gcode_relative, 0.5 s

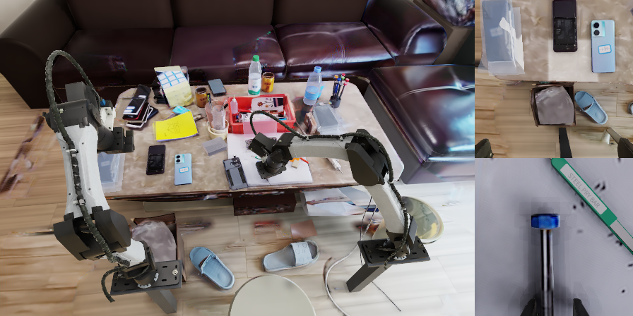R 341 -32 33, 33 7 -94, 28 -96 3, 28. L 270 445 313, 45 1 -89, 0 -100 -1, 93. Camera -296 152 901, 64 -7 -76, -10 -99 0

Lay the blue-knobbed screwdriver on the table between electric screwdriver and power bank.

T1 G91 G1 X-0.8 Y-1.4 Z-8.2 A0.2 B0.0 C-0.1 S28.3
